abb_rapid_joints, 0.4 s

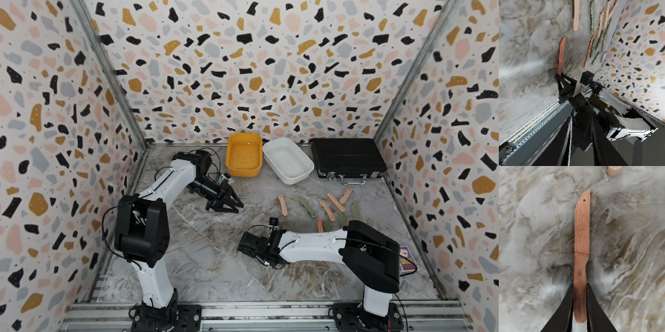R joints 66 108 64 -40 24 74, 200 -20 14, 41 -8 -91, -17 -99 1, 17. L joints -13 107 87 -78 57 -14, 281 94 186, -26 -81 -53, 20 -58 79, 27. Camera -126 67 871, 65 -1 -76, -1 -100 1
T_ROB_R: MoveAbsJ [66.5,108.3,63.8,-40.0,23.8,74.4], vmax, fine, tool0;
T_ROB_R: g_MoveTo 16.8;
T_ROB_L: MoveAbsJ [-12.9,106.7,86.9,-77.8,57.2,-13.5], vmax, fine, tool0;
T_ROB_L: g_MoveTo 27.1;

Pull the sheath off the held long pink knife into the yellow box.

T_ROB_R: MoveAbsJ [59.6,91.2,55.0,-34.5,14.3,48.4], vmax, fine, tool0;
T_ROB_R: g_MoveTo 0.0;
T_ROB_L: g_MoveTo 26.2;
